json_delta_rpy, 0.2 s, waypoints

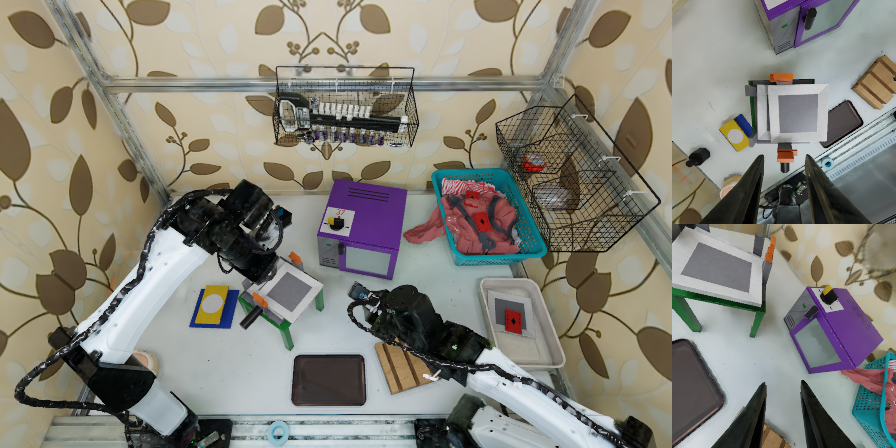R 236 -110 189, 69 45 -56, 71 -58 41, 32. L 269 119 276, 23 -16 -96, -60 -80 -1, 40. Camera -123 -40 907, 63 1 -78, 0 -100 -1

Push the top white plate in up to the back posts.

{"right": {"position": {"x": -7.2, "y": -29.9, "z": -5.9}, "rotation": {"roll": 4.3, "pitch": 21.0, "yaw": -13.3}, "grip": 0.35}, "left": {"position": {"x": -1.5, "y": -12.2, "z": -6.8}, "rotation": {"roll": 1.1, "pitch": -1.2, "yaw": 2.1}, "grip": 0.35}}
